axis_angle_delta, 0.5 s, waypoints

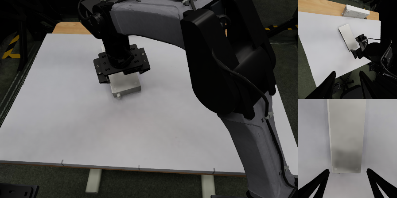R 344 26 66, 25 5 -97, 34 -94 5, 91. L 334 205 278, 23 -45 -86, -13 -89 43, 57. Camera -76 -89 552, 57 6 -82, 6 -100 -4

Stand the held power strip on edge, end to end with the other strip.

right position: -0.1 0.0 -0.4; rotation: -0.49 0.48 -0.73 1.2; gripper: 9.2
left position: -0.1 -0.1 0.1; rotation: -0.98 0.20 -0.08 0.5; gripper: 5.6
